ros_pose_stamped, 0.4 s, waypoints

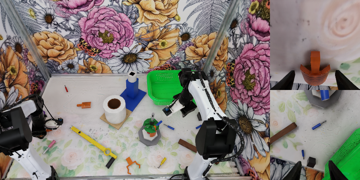R 306 -292 174, 1 0 -100, 89 45 1, 49. L 289 467 16, -8 25 -97, -96 -29 0, 73. Camera -145 -50 876, 65 -1 -76, -2 -100 0
right_pose: {position: {x: 0.3064, y: -0.2916, z: 0.1741}, orientation: {x: 0.525, y: 0.851, z: 0.004, w: 0.003}}
right_gripper: {position: 0.0492}
left_pose: {position: {x: 0.2887, y: 0.4673, z: 0.0159}, orientation: {x: -0.796, y: 0.591, z: 0.105, w: 0.076}}
left_gripper: {position: 0.0728}

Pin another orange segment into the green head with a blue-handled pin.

right_pose: {position: {x: 0.3065, y: -0.2918, z: 0.1745}, orientation: {x: 0.524, y: 0.852, z: 0.003, w: 0.000}}
right_gripper: {position: 0.0496}
left_pose: {position: {x: 0.2897, y: 0.4668, z: 0.0165}, orientation: {x: -0.796, y: 0.591, z: 0.105, w: 0.076}}
left_gripper: {position: 0.0315}
